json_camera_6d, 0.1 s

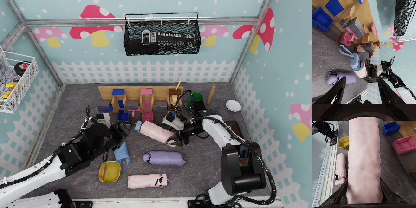R 57 152 827, -80 39 46, 17 -59 79, 58. L -113 102 742, 56 -31 77, 46 -65 -60, 67. Camera 882, 0 -61 -79
{"right": {"position": [0.057, 0.152, 0.827], "rotation": [-0.578, -0.712, -0.399, 0.175, -0.586, 0.791], "gripper": 0.058}, "left": {"position": [-0.113, 0.102, 0.742], "rotation": [-0.688, -0.691, 0.222, 0.464, -0.654, -0.598], "gripper": 0.067}}

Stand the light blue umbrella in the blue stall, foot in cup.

{"right": {"position": [0.052, 0.142, 0.814], "rotation": [-0.530, -0.709, -0.465, 0.141, -0.614, 0.776], "gripper": 0.018}, "left": {"position": [-0.103, 0.096, 0.755], "rotation": [-0.688, -0.691, 0.222, 0.463, -0.653, -0.599], "gripper": 0.066}}
